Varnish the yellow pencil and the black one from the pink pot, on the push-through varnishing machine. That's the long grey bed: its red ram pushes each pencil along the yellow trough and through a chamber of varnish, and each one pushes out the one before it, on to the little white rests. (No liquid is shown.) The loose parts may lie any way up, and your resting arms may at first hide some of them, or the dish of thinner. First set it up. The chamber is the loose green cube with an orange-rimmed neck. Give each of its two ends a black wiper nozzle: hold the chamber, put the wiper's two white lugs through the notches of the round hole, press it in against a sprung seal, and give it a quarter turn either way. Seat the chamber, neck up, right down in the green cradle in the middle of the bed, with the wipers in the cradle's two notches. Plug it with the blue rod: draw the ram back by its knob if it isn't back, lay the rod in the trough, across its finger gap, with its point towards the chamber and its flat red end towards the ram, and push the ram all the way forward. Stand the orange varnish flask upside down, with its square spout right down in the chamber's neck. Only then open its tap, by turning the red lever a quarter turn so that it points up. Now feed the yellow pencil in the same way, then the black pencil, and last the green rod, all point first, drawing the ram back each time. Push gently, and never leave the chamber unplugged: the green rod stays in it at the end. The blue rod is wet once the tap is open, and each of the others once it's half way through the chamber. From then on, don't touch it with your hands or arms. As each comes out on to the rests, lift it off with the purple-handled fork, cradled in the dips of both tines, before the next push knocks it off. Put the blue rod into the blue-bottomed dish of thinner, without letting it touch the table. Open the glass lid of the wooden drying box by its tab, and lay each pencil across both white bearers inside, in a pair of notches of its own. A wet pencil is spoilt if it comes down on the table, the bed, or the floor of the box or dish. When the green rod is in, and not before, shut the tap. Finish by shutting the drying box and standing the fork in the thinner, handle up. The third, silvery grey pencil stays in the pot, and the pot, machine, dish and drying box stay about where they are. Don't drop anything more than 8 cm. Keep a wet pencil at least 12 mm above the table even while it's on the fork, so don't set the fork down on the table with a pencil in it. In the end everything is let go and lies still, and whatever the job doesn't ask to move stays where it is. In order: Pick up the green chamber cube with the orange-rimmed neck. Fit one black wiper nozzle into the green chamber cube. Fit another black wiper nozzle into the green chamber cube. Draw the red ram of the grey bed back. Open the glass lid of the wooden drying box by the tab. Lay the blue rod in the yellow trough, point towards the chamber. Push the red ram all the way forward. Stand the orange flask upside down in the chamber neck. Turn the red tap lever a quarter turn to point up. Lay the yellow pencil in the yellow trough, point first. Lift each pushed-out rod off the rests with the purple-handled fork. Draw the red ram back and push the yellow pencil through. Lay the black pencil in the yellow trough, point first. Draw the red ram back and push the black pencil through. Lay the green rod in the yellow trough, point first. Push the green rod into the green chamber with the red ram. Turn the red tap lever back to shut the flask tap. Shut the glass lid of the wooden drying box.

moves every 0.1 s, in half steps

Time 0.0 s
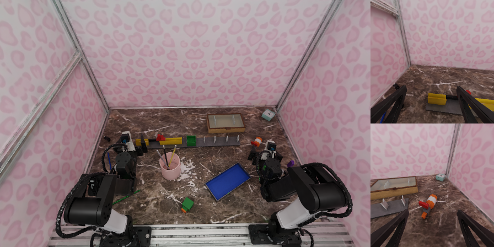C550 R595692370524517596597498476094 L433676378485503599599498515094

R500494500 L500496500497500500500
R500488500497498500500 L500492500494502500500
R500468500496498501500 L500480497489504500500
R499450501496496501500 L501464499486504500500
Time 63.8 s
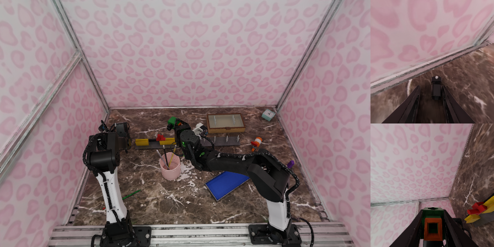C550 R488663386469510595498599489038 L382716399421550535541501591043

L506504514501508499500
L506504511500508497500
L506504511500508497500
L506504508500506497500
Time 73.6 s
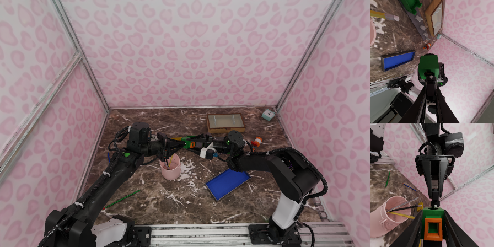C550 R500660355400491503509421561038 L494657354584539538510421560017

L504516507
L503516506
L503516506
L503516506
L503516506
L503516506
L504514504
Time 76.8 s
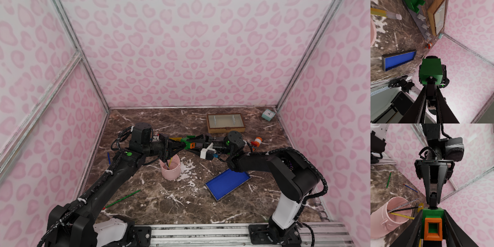C550 R499660354400491501508421561038 L495659354585540535511422562017

R486468463513484507490 L506512497493514490490
R486464458517482508490 L501518501493514490490
R484460450518480510490 L500524506493514490490
R486458449520478509490 L497528508494510492490
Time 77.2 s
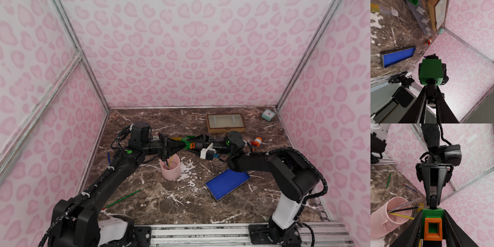C550 R499660354400491501508421560038 L495659354589536530510423563017

R486458449521478510490 L494532511494508494490
R484458448521478510490 L494532511496504499490
R486458446521478510490 L496532513
R486458446521478510490 L494532511496498504490
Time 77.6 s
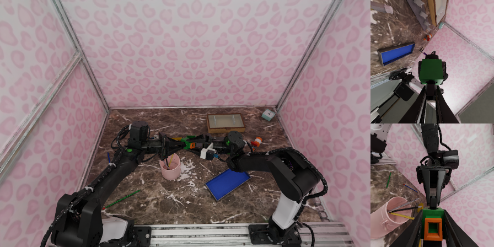C550 R499660354400491501508421560038 L495659355592531524509423563017

R486458446521478510490 L496532510496496504490
R486458446521478510490 L496532510496494507490
R486458446521478510490 L496532510496494507490
R486458446521478510490 L496532510494494508490
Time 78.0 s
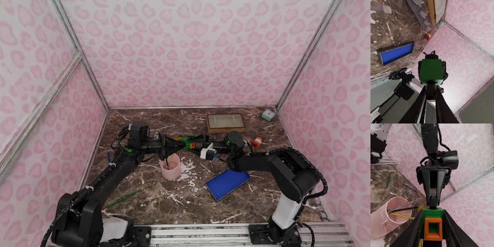C550 R499660354400491501508421560038 L495660355593529523509422563017

R486458446521478510490 L496532510494494508490
R484458448521478510490 L496532510494494508490
R486458446521478510490 L496530510494494508490
R484458448521478510490 L496532510494494508490
R486458446521478510490 L496532510494494508490
R486460449520478509490 L497530511494494508490
R486460452518480510490 L497530511496494507490
R489462455517482508490 L499528513504500516490
R490464459517482508490 L501528513513506521490
R489466460517482508490 L501526513527518535490
R489466460516484507490 L500526511540526548490
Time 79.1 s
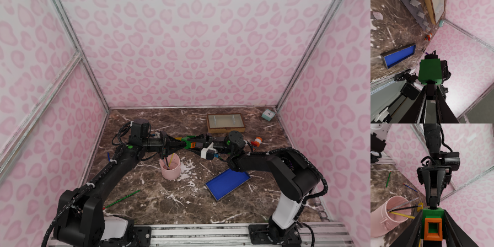C550 R500660355400491502509421560038 L496660355592532521515419557017

R489468460516484507490 L497526508552536558490
R487472462514484506490 L496526504561544564490
R487474459514482506490 L494528500566548567490
R486476458511482506490 L493528499569552567490
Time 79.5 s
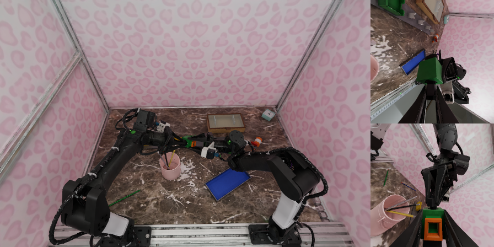C550 R501660356401490504511420559038 L497659356584552514548416525017

R484476456511480506490 L492526497571554568490
R484476456511480506490 L492528500569556567490
R484476456511480506490 L492526503568556568490
R484476456510480504490 L492526503568556568490
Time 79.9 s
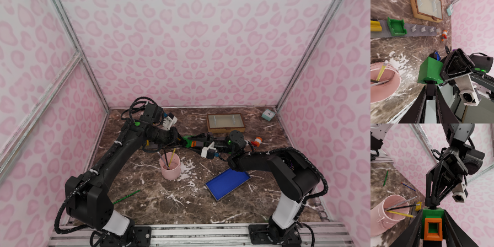C550 R501659356401490504511420559038 L497660355572568514570429489017

R484476456510482504490 L492524506562552562490
R483476458510482504490 L492522508557548557490
R483476460510484504490 L493520510541536544490
R484474462511484506490 L494518511530526533490
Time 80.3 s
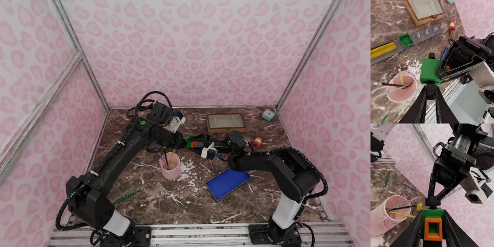C550 R501660355401490503509420560038 L496661354555581521578458454017

R484474462511484506490 L496516510517516523490
R486472463513484507490 L497514511510510516490
R486472463513484507490 L497514511506506511490
R486470463513484507490 L497514511504504510490
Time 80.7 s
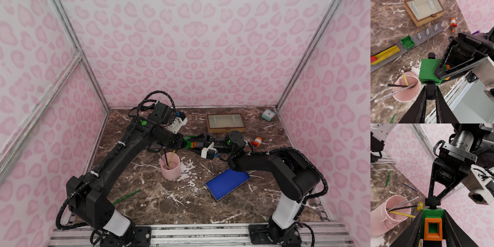C550 R500660355400491502509421560038 L496661354552582522578464448017

R486470463513484507490 L497514511503504508490
R486470463513484507490 L497514511503502508490
R486472463513484507490 L499514510501502507490
R486470463513484507490 L499514513501500507490
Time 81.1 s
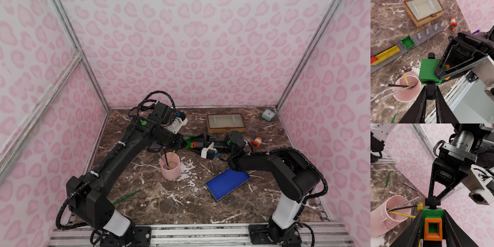C550 R500660355400491502509421560038 L496661354552582522578465447017

R487472465513486507490 L499514513501500507490
R487472465513486507490 L499514513501500507490
R490476470511488506490 L500512511
R492480477510490504490 L500510508501500504490
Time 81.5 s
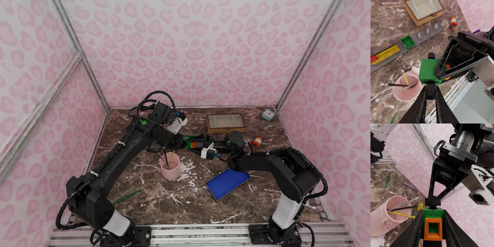C550 R500660355400491502509421560038 L496661354552583522578465447017

R496486484506494503490 L501506507
R499492493503496503490 L500504503501500501490
R499496496501498501490 L500502503
R500498497 L501500501500500500490
L499502501
L500502500
L501500501500500500519
L501500501500500500519
L499502501500500500514
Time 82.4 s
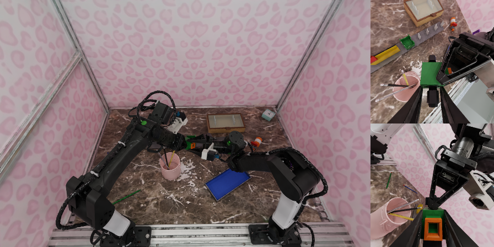C550 R500659353401489499508419559038 L496661354552582522577465447034

R501504507
R501506510496504499490
R501506510496504499490
R501506510496504499490 L494496500
R501506510496504499490 L490492499
R503506508496504499490 L482476496
R501506507 L473462490
R501506507 L467450487
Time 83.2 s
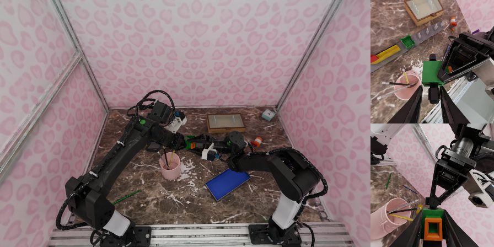C550 R500659353401489499509419559038 L495659354552583522578465448034

R501508507497504497490 L465446484
R501508507496504496490 L472456480
R501508507496504496490 L476464479
R501510507496504496490 L482472482
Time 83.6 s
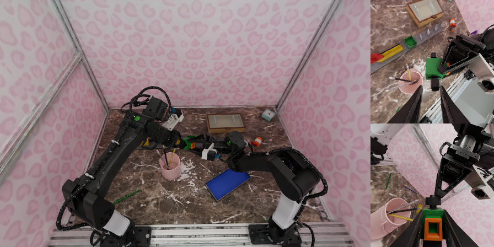C550 R500659353401489499509419559038 L492655353552583521578465448034

R501508507496504496490 L484474484
R501508507496504496490 L487476487
R501508507496504496490 L489476492
R501508507496504496490 L489476492
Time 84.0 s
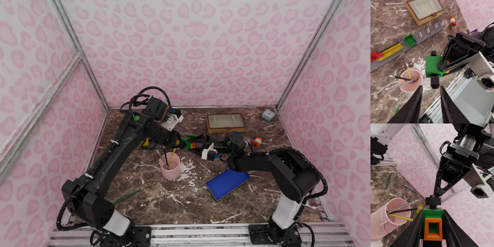C550 R500659353401489499508420559038 L492655353552583520578465448034

R501508507496504496490 L489476492
R501506507 L490476493
R501504507 L490476493
R501502507 L490476493
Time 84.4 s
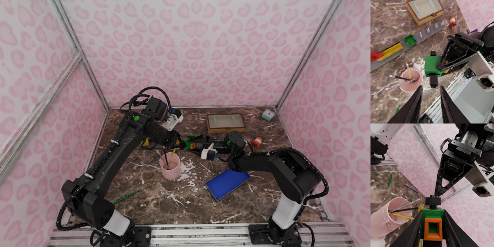C550 R500660353400491500507420560038 L492655353552583520578465448034

R501502507 L490476493
R501500504 L490476493
R501498504 L492478492
R501498504 L494484492
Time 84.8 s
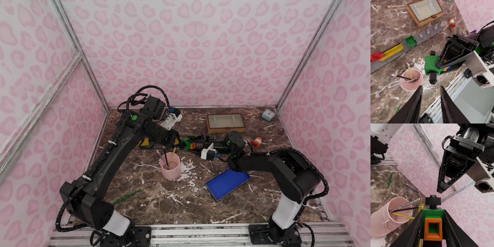C550 R500660354400491500507421560038 L491653352552583521577465447034

R501498504 L497492494
R501498504
R501498504
R501498504
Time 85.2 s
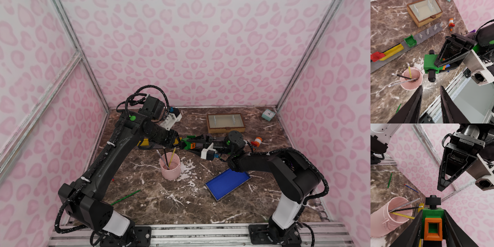C550 R500660354400491500507421560038 L490652352552583521577465447034

R503498503
hold
R494508520494502497490 L482502504497490508508
R486518537486506492490 L463504506494480514508
R473542575470512479490 L431518530493460527505
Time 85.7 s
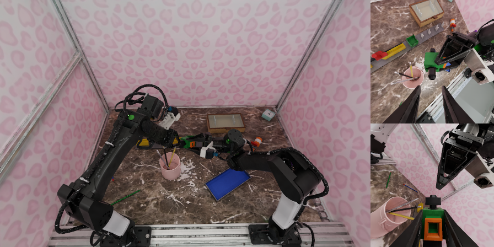C550 R499659356400492502508421561038 L488651352549584523580467450042

R462574606453516465490 L404534551491442540500
R460606627441520455490 L397558581493434544500
R467628631432522446490 L400578606494432545500
R480634616431522442490 L415606622497440540500
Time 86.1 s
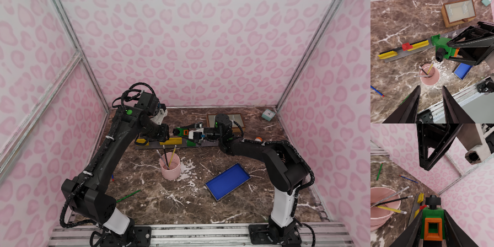C550 R492664376401510512503434575038 L475658363527591531595481475042

R490632600431520442490 L428612634503446534500
R506628576431516442490 L442620634507454530500
R516628561431514442490 L449632630507458527500
R530628535431512442490 L457636605503466523500
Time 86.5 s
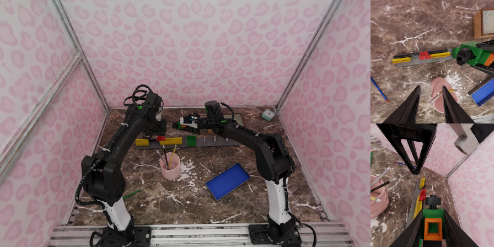C550 R490674393408536517498455589038 L467675381508594534600493495042

R540626517431510442490 L462630583500472520500
R552618490429508441490 L470598555500480514500
R559608477431506442490 L477572537500484511500
R561596468438504449490 L483548520499488510500
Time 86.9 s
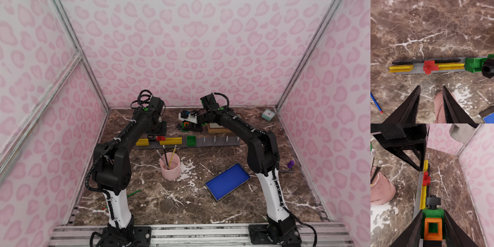C550 R494682398420559512497476597038 L464687389502594534600497502042

R558586465445502456490 L484538510497490508500
R545580466455500469490 L484536504497492508500
R533574473465498479490 L486534503497492508500
R520566475473498487490 L486534503496492507500
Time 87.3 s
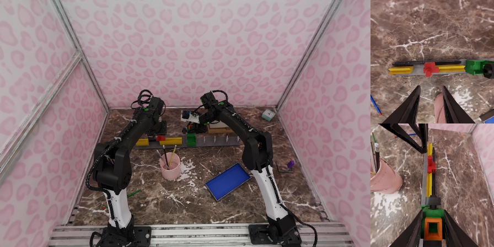C550 R501689396431573502497494600038 L464687390501593536600498503042

R510556482482498493490 L486534500494492508500
R504544484486498497490 L486534500494492508500
R501542487487498499490 L487534499494492508500
R500536489489498500490 L487534499494492508500
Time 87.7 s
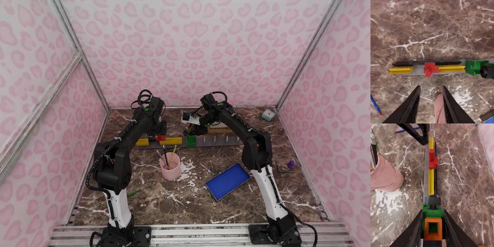C550 R502691396433575501497496600038 L464687390501593536600498503042

R499530490489496500490 L487534499494492508500
R499530490489496500490 L487534499494494508500
R499530490489498500490 L487534499494494508500
R499532490487498501490 L490532499496494507500
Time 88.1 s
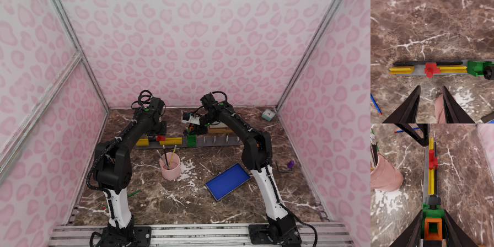C550 R502691396433575501497496600038 L463688391500594535600499504042

R500532489487498501490 L490528499494494506500
R497532489487498501490 L492526497496496504500
R497532489487498501490 L493524499496496504500
R499532490487498501490 L493524499496496504500
R497534489487498501490 L493522499496496504500
R497532489487498501490 L493522499496496504500
R499532490487498501490 L493522499496496504500
R499532490487498501490 L493522499496496504500
R500532489487498501490 L493522499496496504500
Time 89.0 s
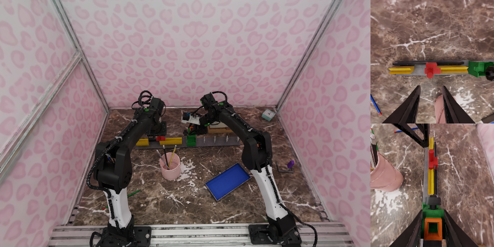C550 R502691396433575501497496600038 L463689391499594535600499505042

R497532489487498501490 L493520499497496506500
R499534490487498501490 L494514497
R499532490487498501490 L496508499
R499532490487498501490
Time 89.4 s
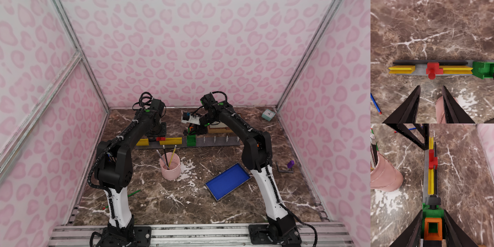C550 R502691396433575501497496600038 L462691390497594533600501506042

R497532489487498501490
R499532490487498501490
R499532490487498501490
R497532489487498501490
R497532489487498501490
R499532490487498501490
R500532489487498501490
R497534489487498501490 L501504501
R497538489487498501490 L500508503
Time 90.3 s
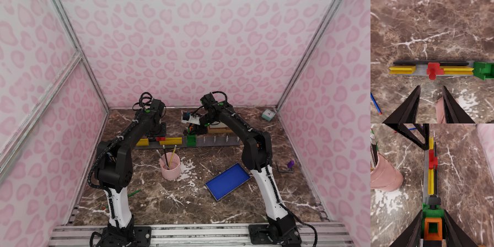C550 R502691396433575501497496600038 L462692390496594534600502506042

R496542490487498501490 L501520507
R496544490487496501490 L500530511
R496544490487496501490 L501540516
R496544490487498501490 L501542518
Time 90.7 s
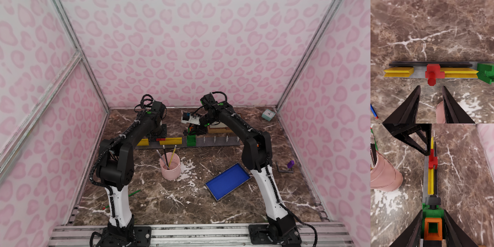C550 R502691396433575501497495600038 L462697392496594533600502506042

R496544490487498501490 L501536521
R496542490487498501490 L500530523503500497500
R496540490487498501490 L499520518
R497540489487498501490 L497512514
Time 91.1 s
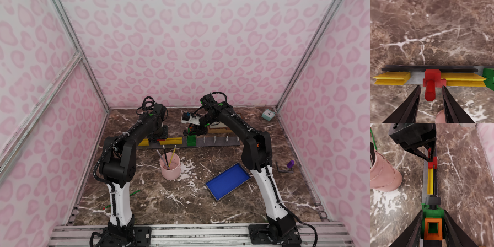C550 R502692396433574502497495600038 L462702394496594533600502507042

R497540489487498501490 L499506507
R496540487487496501490 L500502506
R496536487487496501490
R497536489487498501490
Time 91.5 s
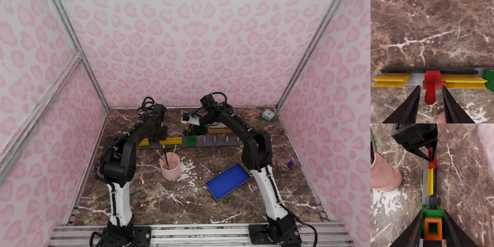C550 R502692396433574501497495600038 L462702395496594534600502507042

R497536489487498501490
R497536489487498501490
R497536489487498501490
R497536489487498501490
R497536489487498501490
R496534487487496501490
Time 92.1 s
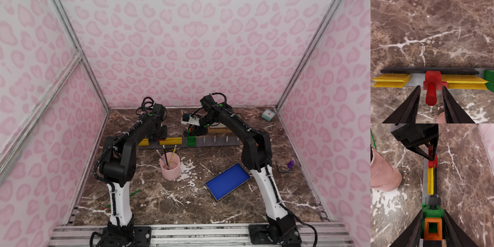C550 R502693396433575501497496600038 L462703395497594534600501507042

R497528489489498503490
R497514492492498503490
R499498493496498504490
R496494496
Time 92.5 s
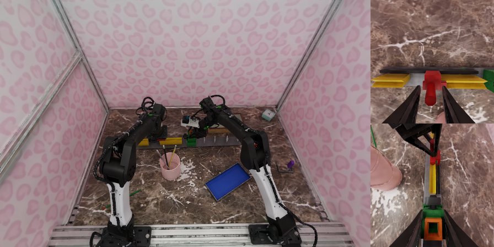C550 R502698395434575498496500600038 L462703395497594533600501507042

R497494497
R497494497
R497494497
R497494497
R497494497
R497494497
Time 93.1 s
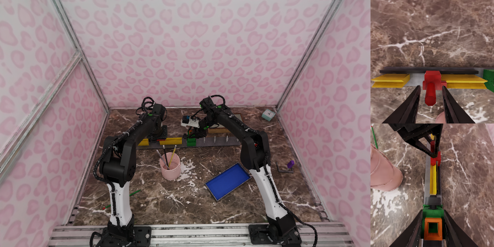C550 R502697395433574497496500600038 L462703395497594533600501507042

R499496499
hold
hold
hold
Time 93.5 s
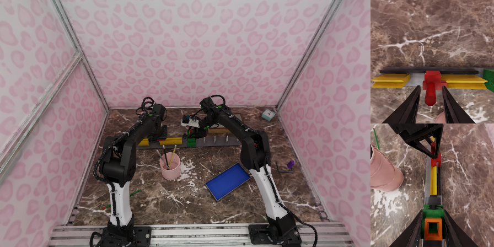C550 R501697395432574497496501600038 L462703395497594533600501507042

hold
R500500500 L497500500500500500486
R500502500 L494500500500500500486
R501506501 L486504500500500500492
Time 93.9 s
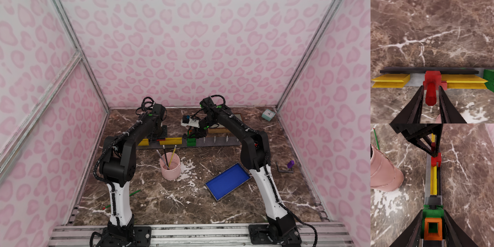C550 R501697395432574496496501600038 L462703395497594533600501507029

R501510501 L477506500
R501518501 L459508499
R501524501 L446508494
R500534500 L424504494
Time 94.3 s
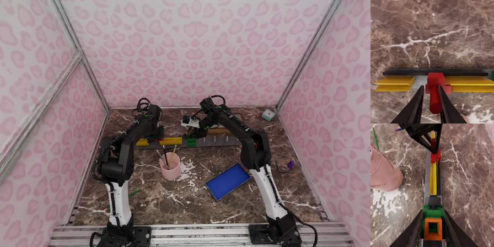C550 R502698395432574497496501600038 L456705395498595533600500507029

R500538500 L408498493
R499538501 L405488493
R499534501 L405488493504504504500
R499528501 L419486493504504504500
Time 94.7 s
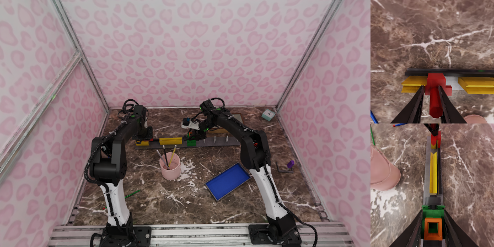C550 R502702395432574497496501600038 L441706394498595532600499508029

R500522500 L428484493504504504500
R500518500 L443482494503504503500
R500516500 L452480494503504503500
R501514499 L466480494
